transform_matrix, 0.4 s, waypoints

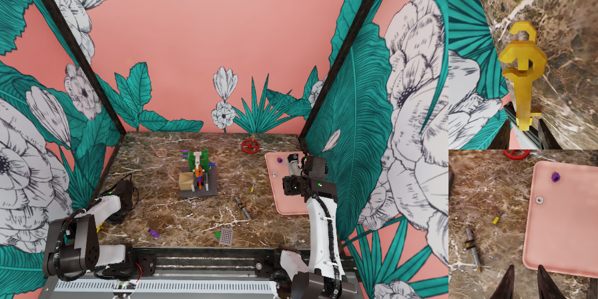R 267 -327 222, 56 10 -82, 17 -99 -1, 25. L 169 454 48, -6 72 -69, -15 -69 -71, 32. Camera -122 -60 910, 63 -1 -78, 1 -100 2
right matrix: 0.810 0.169 0.561 0.267 0.134 -0.986 0.103 -0.327 0.570 -0.008 -0.821 0.222; gripper: 0.025
left matrix: 0.987 -0.151 -0.063 0.169 -0.059 -0.689 0.723 0.454 -0.153 -0.709 -0.688 0.048; gripper: 0.032

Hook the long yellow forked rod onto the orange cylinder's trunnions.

right matrix: 0.811 0.169 0.559 0.267 0.134 -0.986 0.103 -0.327 0.569 -0.009 -0.822 0.222
left matrix: 0.988 -0.148 -0.048 0.173 -0.068 -0.686 0.724 0.460 -0.140 -0.712 -0.688 0.042
